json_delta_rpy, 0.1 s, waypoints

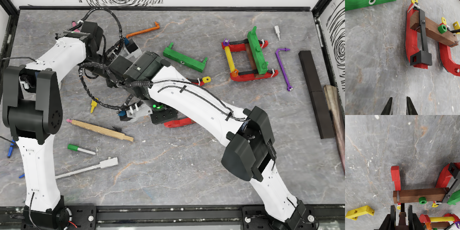R 285 2 128, 11 -23 -97, 97 24 5, 23. L 415 107 54, -11 -77 -63, -82 -28 49, 15. Camera -7 5 853, 36 -2 -93, -1 -100 2

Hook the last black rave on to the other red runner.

{"right": {"position": {"x": -7.3, "y": -4.0, "z": -7.1}, "rotation": {"roll": -1.5, "pitch": 1.9, "yaw": 0.7}, "grip": 0.13}, "left": {"position": {"x": 2.4, "y": -6.4, "z": 3.8}, "rotation": {"roll": -2.9, "pitch": -2.5, "yaw": -1.6}}}
